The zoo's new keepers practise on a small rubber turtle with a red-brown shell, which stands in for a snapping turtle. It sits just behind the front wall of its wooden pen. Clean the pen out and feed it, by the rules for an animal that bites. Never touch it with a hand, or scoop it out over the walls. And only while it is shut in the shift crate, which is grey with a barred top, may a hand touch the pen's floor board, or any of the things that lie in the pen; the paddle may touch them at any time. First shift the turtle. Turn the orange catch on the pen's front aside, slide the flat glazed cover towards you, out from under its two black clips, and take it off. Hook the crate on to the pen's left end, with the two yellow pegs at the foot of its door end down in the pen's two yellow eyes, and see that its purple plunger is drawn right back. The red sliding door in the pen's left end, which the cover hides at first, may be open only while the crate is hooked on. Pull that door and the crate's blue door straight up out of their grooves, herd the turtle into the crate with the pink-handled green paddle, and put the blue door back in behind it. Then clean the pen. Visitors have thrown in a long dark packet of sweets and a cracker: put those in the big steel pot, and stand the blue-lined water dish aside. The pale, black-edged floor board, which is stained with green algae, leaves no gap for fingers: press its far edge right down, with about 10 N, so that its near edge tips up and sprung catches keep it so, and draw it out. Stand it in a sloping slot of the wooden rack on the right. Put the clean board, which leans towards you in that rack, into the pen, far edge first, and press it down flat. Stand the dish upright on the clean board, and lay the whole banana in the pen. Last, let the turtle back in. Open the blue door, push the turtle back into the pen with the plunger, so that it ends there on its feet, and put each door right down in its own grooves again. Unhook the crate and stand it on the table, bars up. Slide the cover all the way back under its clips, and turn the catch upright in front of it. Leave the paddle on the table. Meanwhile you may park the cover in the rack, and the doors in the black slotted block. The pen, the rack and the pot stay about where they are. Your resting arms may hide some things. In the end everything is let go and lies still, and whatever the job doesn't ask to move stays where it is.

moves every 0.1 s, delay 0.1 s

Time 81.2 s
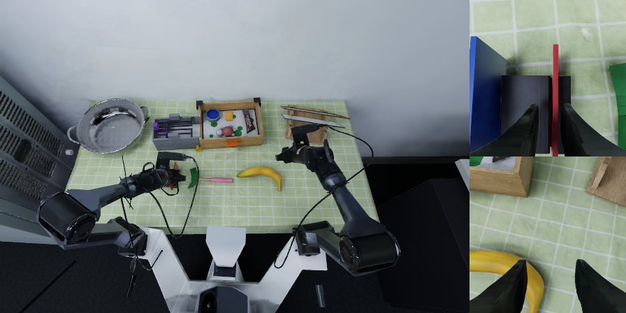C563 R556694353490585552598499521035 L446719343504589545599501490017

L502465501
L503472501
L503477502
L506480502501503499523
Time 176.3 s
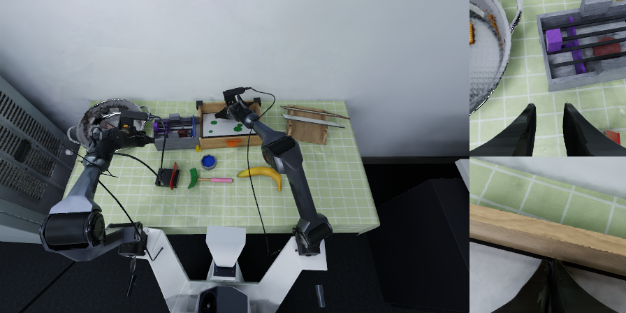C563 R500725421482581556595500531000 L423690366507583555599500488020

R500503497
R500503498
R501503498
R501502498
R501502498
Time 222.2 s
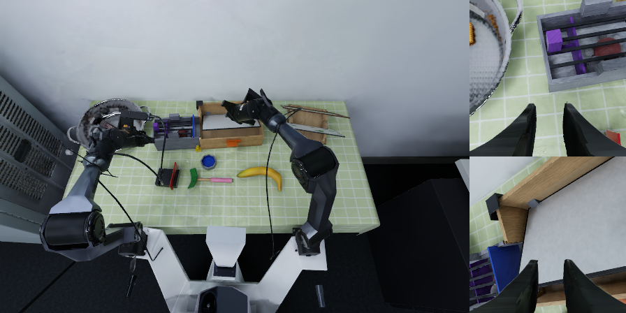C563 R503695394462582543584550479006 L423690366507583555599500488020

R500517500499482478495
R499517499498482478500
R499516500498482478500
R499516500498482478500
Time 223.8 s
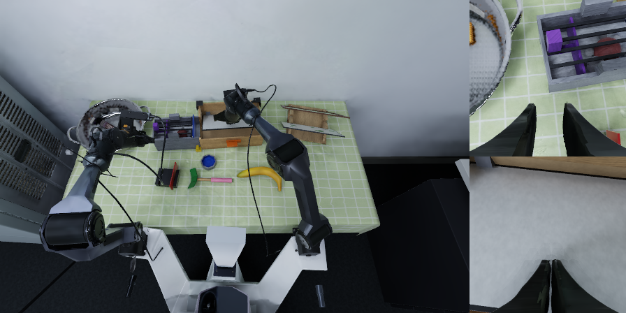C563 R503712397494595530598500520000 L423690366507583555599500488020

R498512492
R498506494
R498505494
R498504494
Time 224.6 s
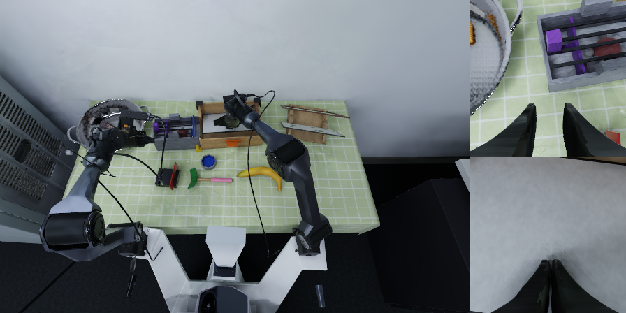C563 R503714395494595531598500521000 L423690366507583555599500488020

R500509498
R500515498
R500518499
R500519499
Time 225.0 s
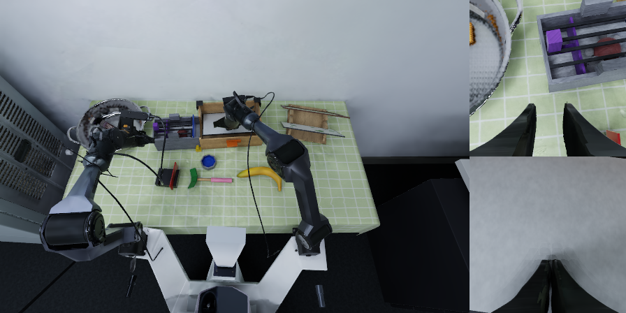C563 R503717393494595530598500521000 L423690366507583555599500488020

R500515503
R500511505
R500508505
R500508505
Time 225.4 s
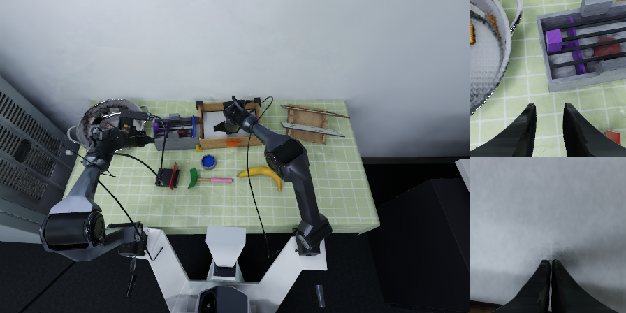C563 R503721393494595529598499521000 L423690366507583555599500488020

R500508506
R500509506
R500508506
R500505505
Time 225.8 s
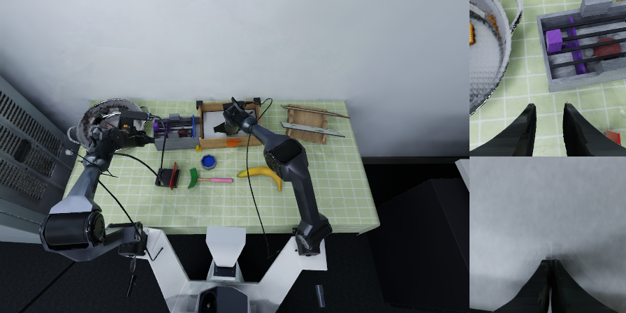C563 R502723393494595530598500521000 L423690366507583555599500488020

R501504504
R501504504
R501504504
R501504503
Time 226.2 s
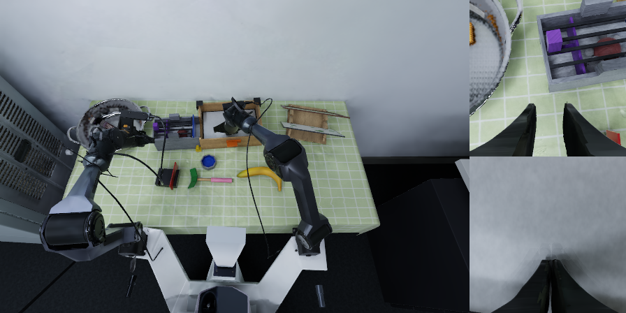C563 R502723394494595531598500521000 L423690366507583555599500488020

R500504502
R500504501
R501504500
R501503500
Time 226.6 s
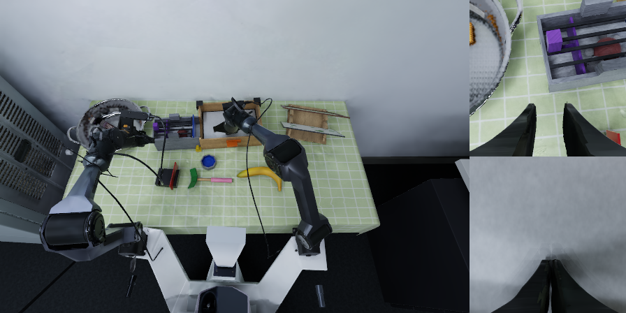C563 R502723395493595531598500521000 L423690366507583555599500488020

R501503500
R501503499
R501503499
R501503499
R501503499
R501503499
R501502499
R501502499
R501502499
R501502499
R502487500
R503473500
R504458500
R504444501
R500440498503500502526
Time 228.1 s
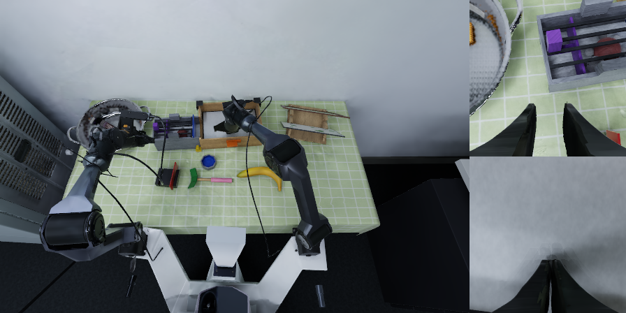C563 R504720394497596527598497521000 L423690366507583555599500488020

R495441494504499503526
R489451483504497503518
R483461474504496503500
R477471465503495503500
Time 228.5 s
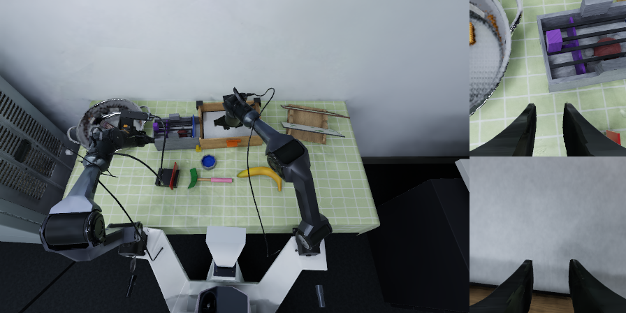C563 R503710391496596528598497522026 L423690366507583555599500488020

R475479461503495503500
R476482465504495503500
R477486468505496504500
R478488472505496504500
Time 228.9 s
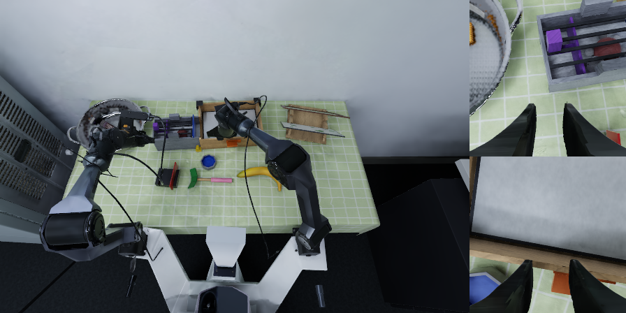C563 R496712377496597525596497527026 L423690366507583555599500488020

R480489476505497505500
R483488480505497505500
R487483489506498505500
R488482492506498505500
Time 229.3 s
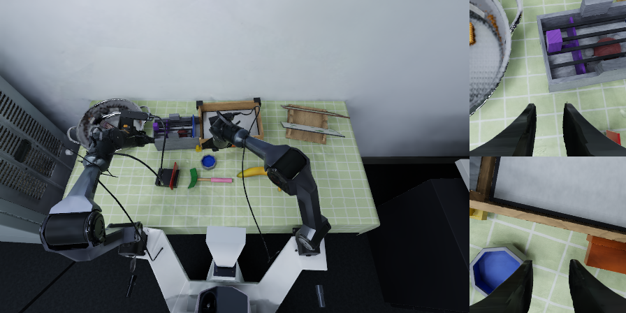C563 R492716369495597525595497530026 L423690366507583555599500488020

R489482493505498504500
R489483493505498504500
R489482494505499504500
R490482495505499505500
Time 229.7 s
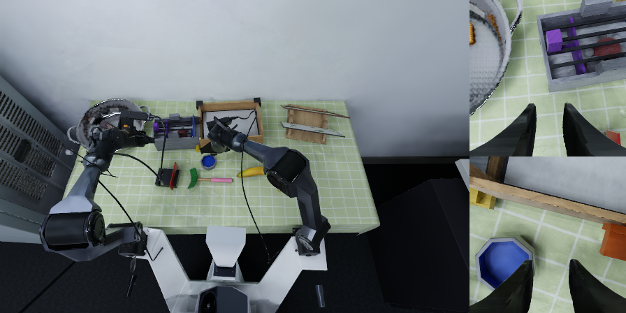C563 R491717366495596526595496532026 L423690366507583555599500488020

R490481496504499505500
R490481496504498505500
R490481496504498505500
R491481497504499505500
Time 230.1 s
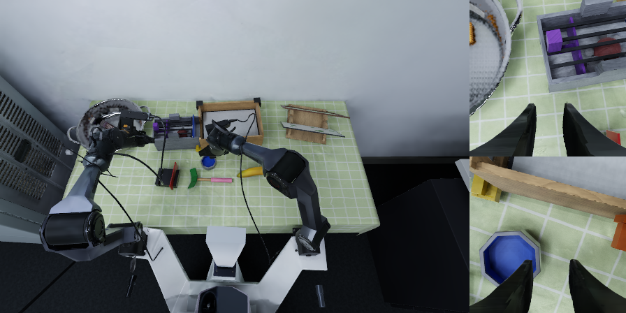C563 R489719364494596526594497533026 L423690366507583555599500488020

R492479500505500505500
R493478502505500504500
R494477502505499504500
R494477502504499504500
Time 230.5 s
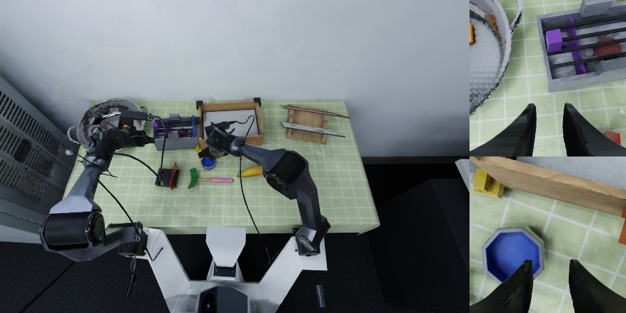C563 R489719364494596526595497532026 L423690366507583555599500488020

R494477502504499505500
R495481502503499504500
R496488502502500503500
R497494501
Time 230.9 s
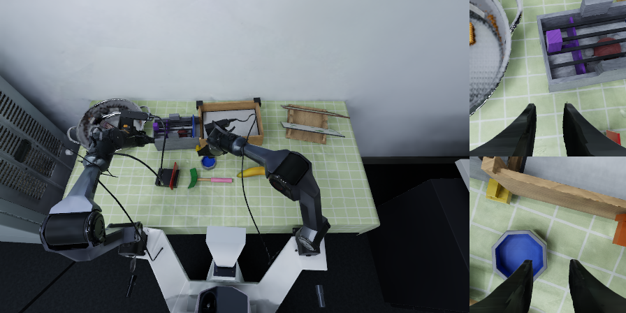C563 R488714364491595529595499532026 L423690366507583555599500488020

R498497501
R498498500
hold
hold
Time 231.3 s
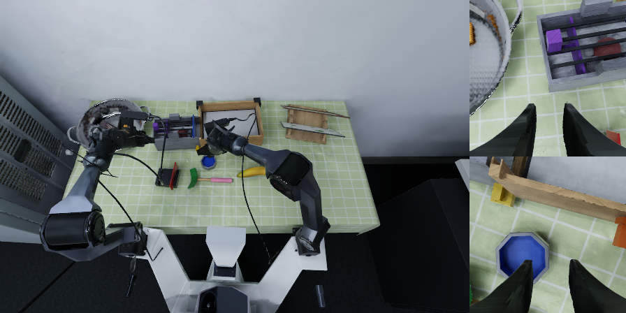C563 R488714364491595530595499533026 L423690366507583555599500488020

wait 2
R498514500500499500500
R496525500500498500500
R496528499
R499532498
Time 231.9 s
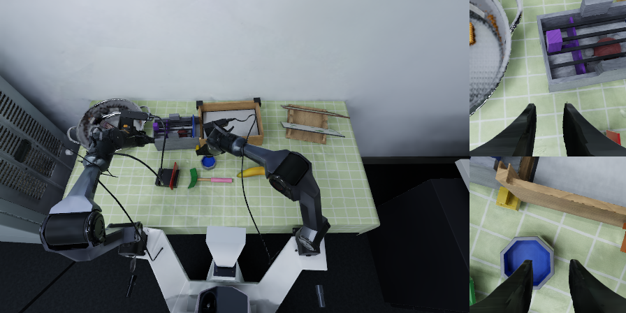C563 R486717365488594530594501534026 L423690366507583555599500488020

R502530499
R503528499
R503525499
R503522499
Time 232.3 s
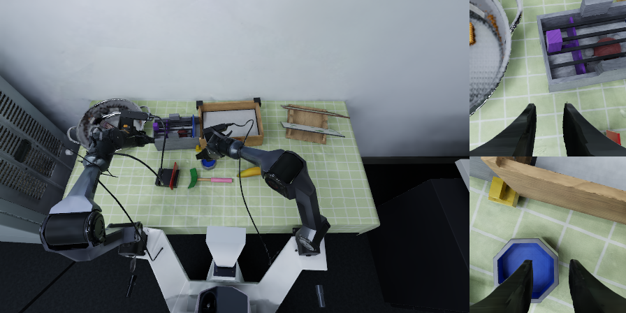C563 R485724365488595530594501534026 L423690366507583555599500488020

R503517499
R504516498
R504516498
R504517498499499497500
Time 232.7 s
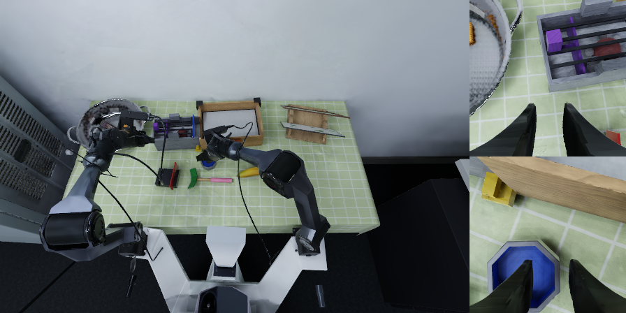C563 R485726365488594531594501534026 L423690366507583555599500488020

R504518498499499497500
R505516498
R505513497
R505511497
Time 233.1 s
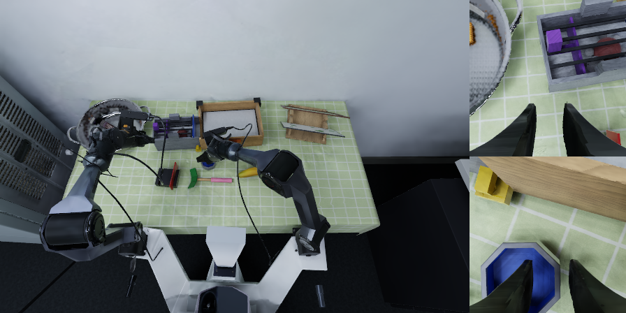C563 R485729365488595530594501535026 L423690366507583555599500488020

R504509498
R504509498
R504509498
R504509498
R504507498
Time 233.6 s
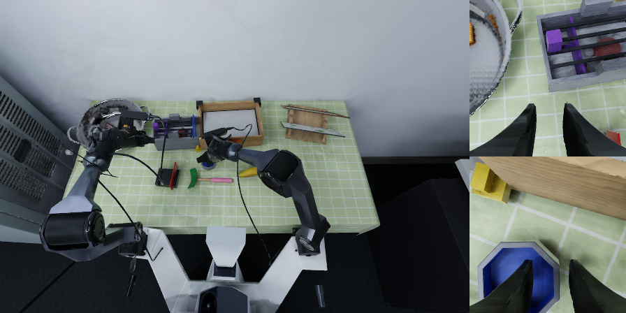C563 R486730365489595530594500535026 L423690366507583555599500488020

R503504498
R501502499
hold
hold
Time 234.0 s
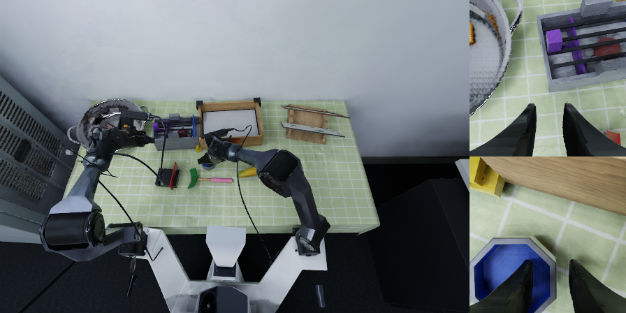C563 R486731364490595530594499535026 L423690366507583555599500488020

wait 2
R500500500500500500474
R500500500500500500474
R500500500500500500488
R501500500500500500495
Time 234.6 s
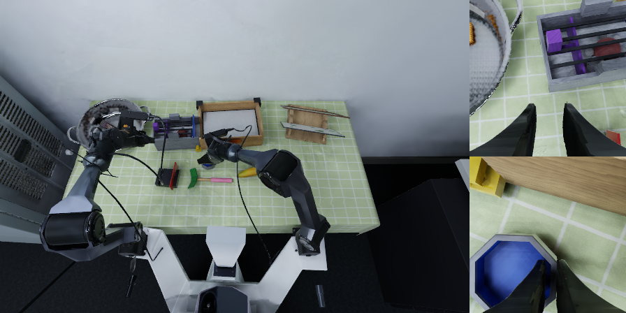C563 R486731364490595530594499535006 L423690366507583555599500488020

R501500500500500500495
R501500500500500500495
R501489500
R501478500
R501465499
R500454500
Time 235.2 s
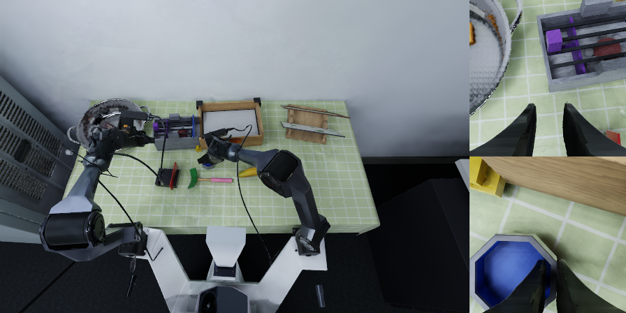C563 R487728364491595530594498535006 L423690366507583555599500488020

R499453500
R499458499
R499471499
R499483498
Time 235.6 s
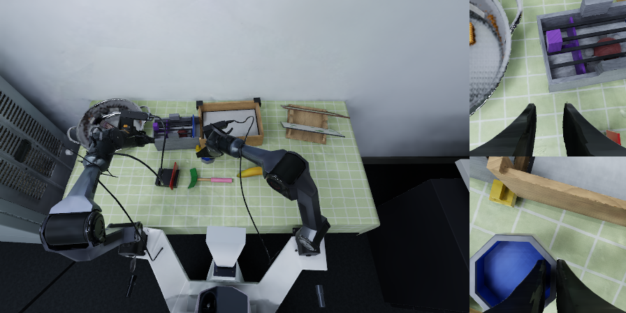C563 R486716365491595530594498535006 L423690366507583555599500488020

R499490498
R499492499
R498492499
R498492499
